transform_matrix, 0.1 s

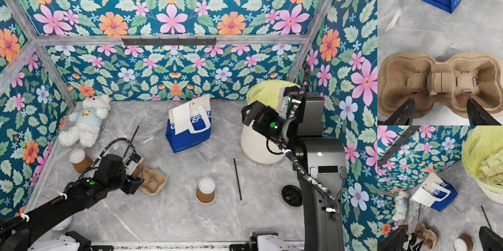R 293 -261 417, 81 23 -54, -13 -82 -55, 91. L 273 150 78, 53 -38 -76, -59 -80 -1, 66. Camera -113 -57 895, 62 -1 -78, -1 -100 0
right matrix: 0.571 -0.127 0.811 0.293 -0.515 -0.825 0.234 -0.261 0.639 -0.551 -0.536 0.417; gripper: 0.091
left matrix: 0.606 -0.593 0.529 0.273 -0.454 -0.805 -0.382 0.150 0.653 -0.009 -0.757 0.078; gripper: 0.066

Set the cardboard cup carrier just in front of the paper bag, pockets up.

left matrix: 0.603 -0.585 0.541 0.284 -0.442 -0.811 -0.384 0.144 0.664 -0.007 -0.748 0.072; gripper: 0.065
